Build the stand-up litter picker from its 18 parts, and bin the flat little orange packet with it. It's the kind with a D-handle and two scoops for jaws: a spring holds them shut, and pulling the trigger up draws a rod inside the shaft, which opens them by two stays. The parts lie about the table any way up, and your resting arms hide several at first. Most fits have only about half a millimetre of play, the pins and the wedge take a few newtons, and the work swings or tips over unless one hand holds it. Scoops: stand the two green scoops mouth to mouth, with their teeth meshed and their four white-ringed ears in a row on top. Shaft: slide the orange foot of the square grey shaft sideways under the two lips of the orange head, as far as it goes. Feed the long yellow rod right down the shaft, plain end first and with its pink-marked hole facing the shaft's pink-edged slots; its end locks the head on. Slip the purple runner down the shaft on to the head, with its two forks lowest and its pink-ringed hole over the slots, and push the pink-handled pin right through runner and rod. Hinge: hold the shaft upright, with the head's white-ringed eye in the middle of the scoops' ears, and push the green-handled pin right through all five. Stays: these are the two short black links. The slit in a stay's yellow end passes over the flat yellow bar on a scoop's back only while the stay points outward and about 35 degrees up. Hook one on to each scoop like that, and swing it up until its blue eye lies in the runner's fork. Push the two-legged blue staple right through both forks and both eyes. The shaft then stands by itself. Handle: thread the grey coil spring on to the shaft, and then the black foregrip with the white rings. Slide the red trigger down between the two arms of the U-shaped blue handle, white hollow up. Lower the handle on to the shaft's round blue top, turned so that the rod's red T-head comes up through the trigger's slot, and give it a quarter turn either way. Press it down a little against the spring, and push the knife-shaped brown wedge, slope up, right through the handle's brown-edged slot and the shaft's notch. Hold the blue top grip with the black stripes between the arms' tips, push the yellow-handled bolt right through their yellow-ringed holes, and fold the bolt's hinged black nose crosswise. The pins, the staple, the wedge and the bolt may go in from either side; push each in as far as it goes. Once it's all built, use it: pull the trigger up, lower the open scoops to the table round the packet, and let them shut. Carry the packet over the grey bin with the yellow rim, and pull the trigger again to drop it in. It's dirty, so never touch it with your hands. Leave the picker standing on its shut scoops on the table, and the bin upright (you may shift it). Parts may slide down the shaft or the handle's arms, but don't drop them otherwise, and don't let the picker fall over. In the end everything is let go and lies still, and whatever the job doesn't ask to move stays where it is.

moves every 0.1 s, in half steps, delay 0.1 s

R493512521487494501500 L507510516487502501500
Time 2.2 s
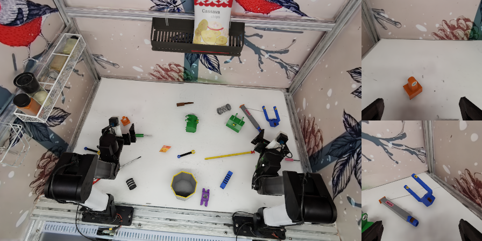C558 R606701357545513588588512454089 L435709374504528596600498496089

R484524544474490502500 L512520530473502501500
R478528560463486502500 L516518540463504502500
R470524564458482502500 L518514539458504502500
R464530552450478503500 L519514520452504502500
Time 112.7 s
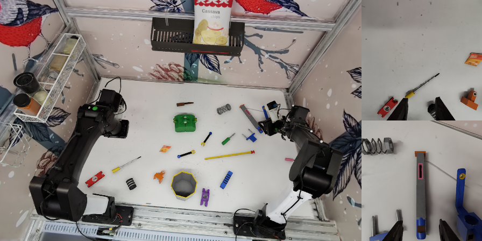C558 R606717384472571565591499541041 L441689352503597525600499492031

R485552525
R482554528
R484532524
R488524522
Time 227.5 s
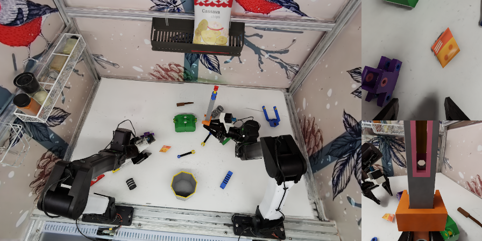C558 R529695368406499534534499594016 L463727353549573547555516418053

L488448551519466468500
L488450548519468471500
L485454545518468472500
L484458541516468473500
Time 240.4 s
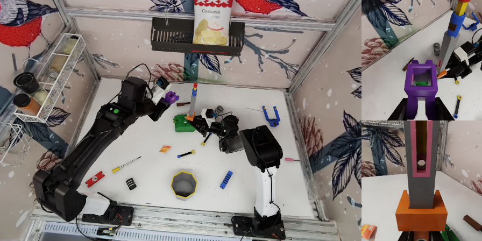C558 R513705380406499534534499594016 L490655373553558562572506431030

L510398519497446508490
L510416516499452504490
L511424512503454500490
L518444507507460496490
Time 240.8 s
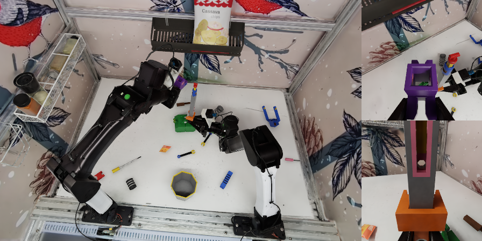C558 R513705380406499534534499594016 L498642374540561569583507445030

L527454508509462492490
L537458509512466486490
L539456512516468482490
L522456515516472482490
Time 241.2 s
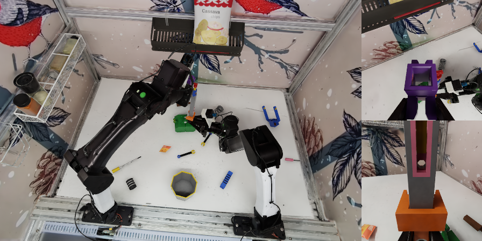C558 R513705380406499534534499594016 L507640373532560573589506456030

L518452513516476482490
L525448512517480481490
L527450508516486482490
L521464507514490483490
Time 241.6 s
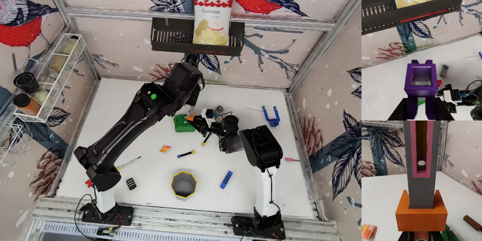C558 R513705380406499534534499594016 L511639373528557577593505463030

L508474511513490485490
L497474517514488486490
L493476513513490488490
R500494500 L490470507514492489490
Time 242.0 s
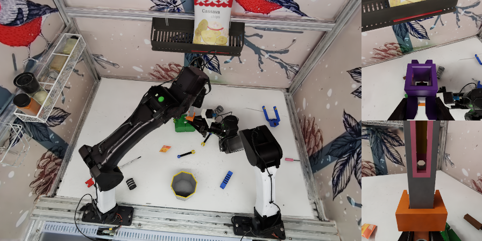C558 R513706380406500534534500594016 L514643374527557578594504465030

R501494499 L487462504516494488490
R501492499 L486466503513494488490
R500492500 L486466503512494489490
R500492500 L487466504510494490490
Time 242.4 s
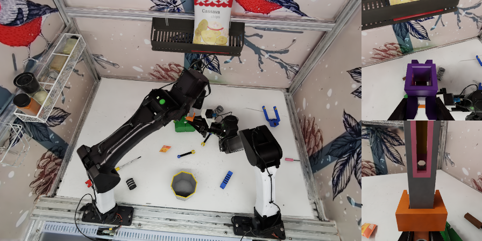C558 R513706380406500534534501594016 L514643375528555579594502465030

R500492500 L489464503510494493490
R500492500 L487464501510496493490
R501492499 L487464501510496493490
R500492500 L486466503510496493490
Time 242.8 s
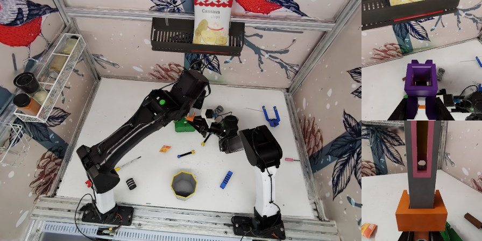C558 R513706380406500534534500594016 L514643375528554579594502466030

R500494500 L487466501509496495490
L489470503507496493490
L493474504506496494490
L494476503506498494490
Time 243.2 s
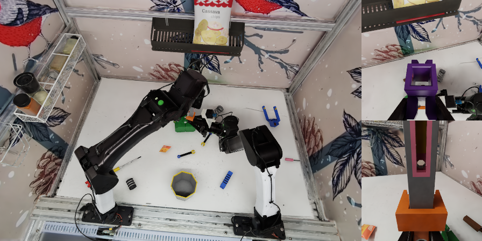C558 R513705380406499534534498594016 L513642374527553580594502467030

L497480503504498496490
L499482501
L500488500
L500494500
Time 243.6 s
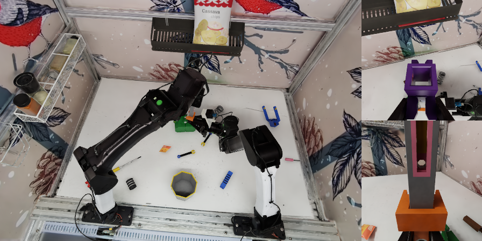C558 R513705380406499534534498594016 L513639375527551582595501468030

hold
hold
hold
hold
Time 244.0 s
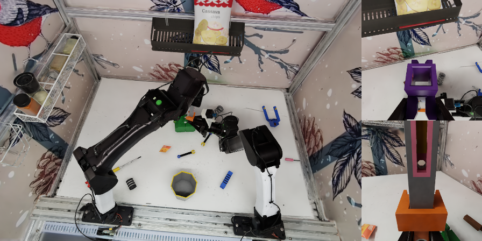C558 R513706380406499534534499594016 L513639375527551582595501468030

hold
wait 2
L501502504
L501504510501500501490
L501506510
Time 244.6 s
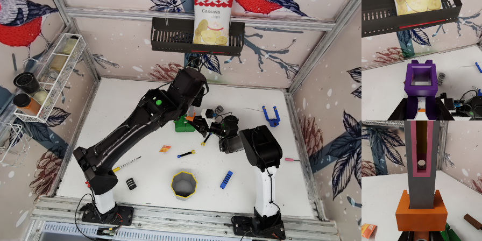C558 R513706380406499534534500594016 L513639375527550582595501468030

L504508507
L504508507
L503510506
L503512506
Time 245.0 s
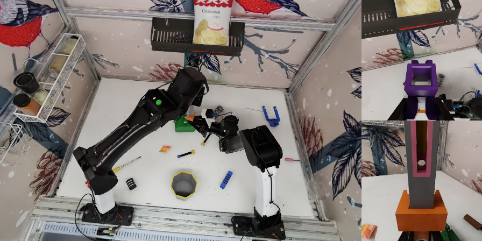C558 R513706380406499534534500594016 L513638375528549582595500468030

L503510506
L503512506
L501512504
L501512504
L501512504
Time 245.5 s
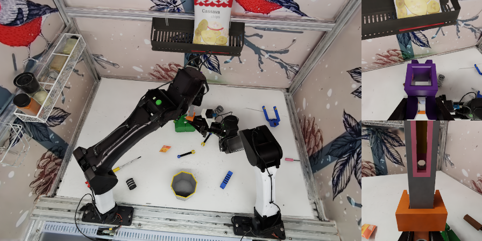C558 R513706380406499534534500594016 L513638375528549583595501468030

L503512503
L504512501
L504512501
L504512501
L503510500
L503506500
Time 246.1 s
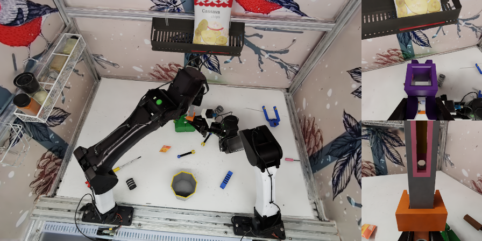C558 R513706380406499534534500594016 L513639376527550582595501468030

hold
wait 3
L501500496
L503502494503500500490
L503508494
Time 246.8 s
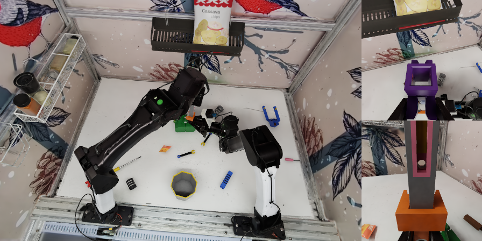C558 R513705380406499534534500594016 L513640376527550582595502468030

L501510496
L496494496
L493484496506498494490
L493482496507498493490
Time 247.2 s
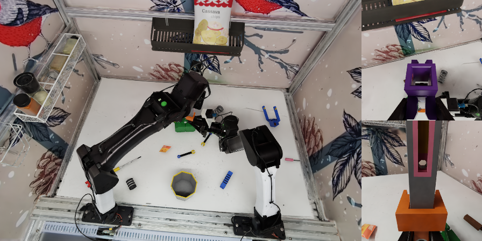C558 R513706380406499534534500594016 L514646376526553581595503468030

L492480494507498493490
L490478493507498493490
L490470493507498493490
L489466491507498493490
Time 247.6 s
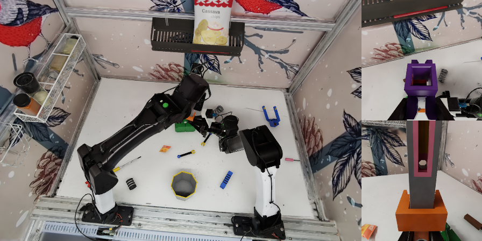C558 R513706380406499534534500594016 L514648377526553581594504468030

L489466491507498493490
L489466491507498493490
L489466491507498493490
L489466491507498493490
L490468493507498493490
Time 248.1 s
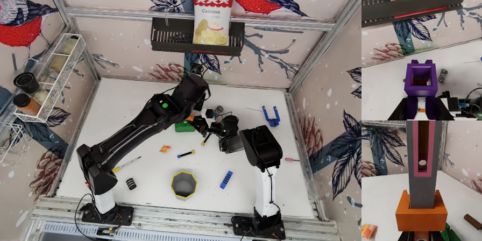C558 R513706380406499534534500594016 L514647376526552581595503468030

L493476496506498494490
L497490497
L501504499
L504510499
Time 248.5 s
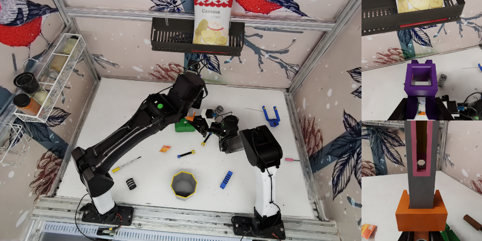C558 R513705380406499534534499594016 L512643376527548583595501469030

L504508499
L503506500
L503506500
L501506501
L501506501
L501504501
L501504501
L501506501
L501526501
L501546501
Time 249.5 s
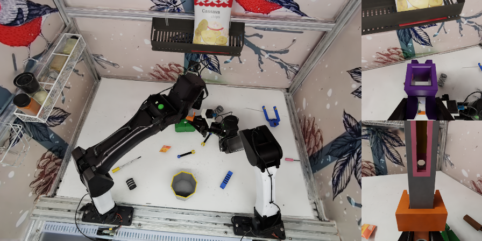C558 R513705380406499534534499594016 L513644376527549583595502469030

L500562500
L499548499
L499508499507500490490
R500496500 L497510500506500494490
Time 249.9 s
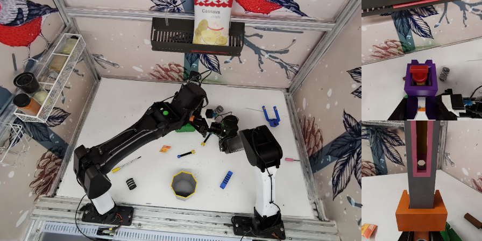C558 R513706380406500534534501594016 L513656376526551582595503469030

R500496500 L497518500
L497522500
L496510499
L496504499
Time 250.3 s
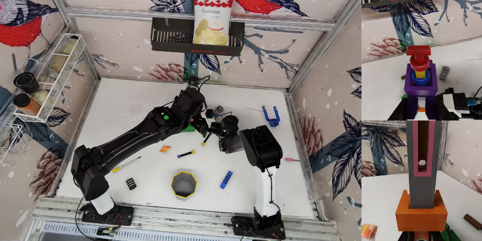C558 R513706380406499534534500594016 L513662376526551582595503469030

L496502499
L496500499504500496490
L496504499
L496504499
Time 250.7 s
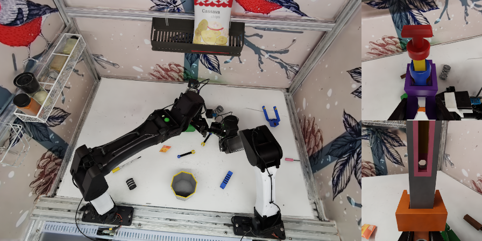C558 R513705380406499534534500594016 L513664376526551582595503469030

L494502500
L494500500
L494492500
L494486500
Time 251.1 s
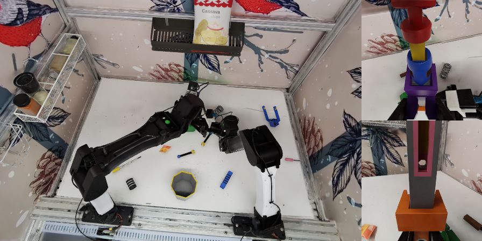C558 R513705380406499534534500594016 L513667376526551582595503469030

L496484499
L494484500
L494484500
L497484500
L497486500
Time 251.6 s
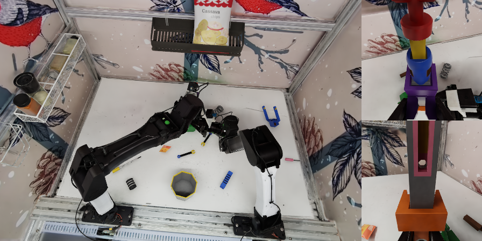C558 R513705380406499534534499594016 L513667375526550582595502469030

L499486501
R500504500 L499488501
R500504500 L500492500
R500504500
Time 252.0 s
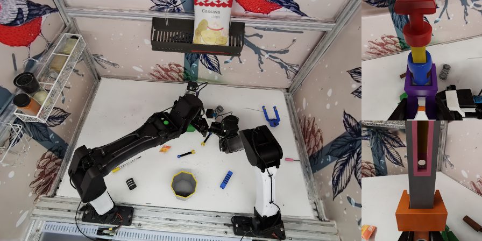C558 R513705380406499534534499594016 L513665375527549583595502468030

R500504500
R500504500
R500504500
R499504499
R500504500
R500504500
R500504500
R500504500
R500504500
R500504500 L501502501500500500516
L501502501500500500516
L501502501500500500515
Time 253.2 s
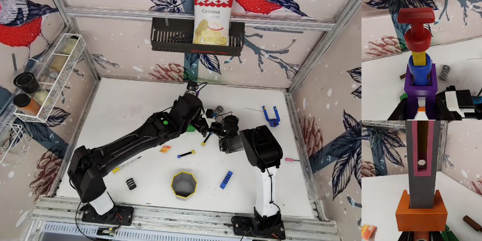C558 R513705380406499534534499594016 L513664375527548583595501469044

L500506500
L499508499
L499508499
L500508497
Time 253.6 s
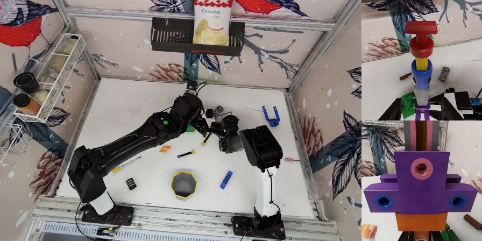C558 R513706380406500534534500594016 L513664376527548584595501469045

L500508497
L500508497
L499508499
L500508497
L500508497
L500508497
L500506500
L500504500
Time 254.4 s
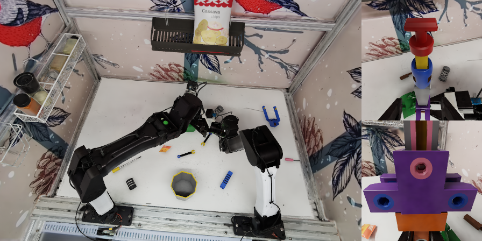C558 R513705380406499534534500594016 L513665375527548583595502469045

hold
hold
hold
hold
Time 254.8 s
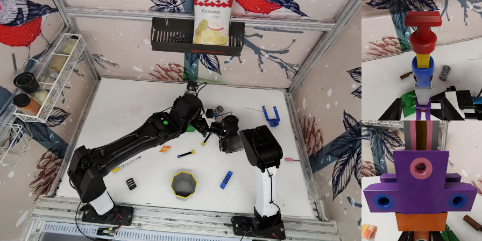C558 R513705380406499534534499594016 L513665375527549583595502468045

R500504494 L497484489
R500508489497500500490 L493468476
R500508489 L489454463506500497500
R499508490 L487434454511500492500
R499504493 L484442460524500485500
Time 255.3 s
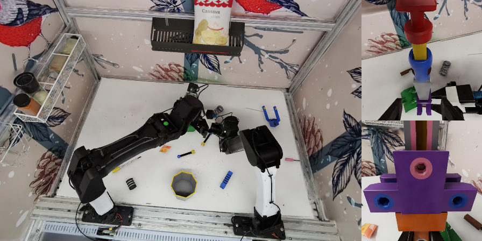C558 R513706379406499534534499594016 L513664371528550582594503466045

R499502496 L479472473529498484500
R499502496 L482500487531498484500
L493498496533498482500
L499476499533498479500
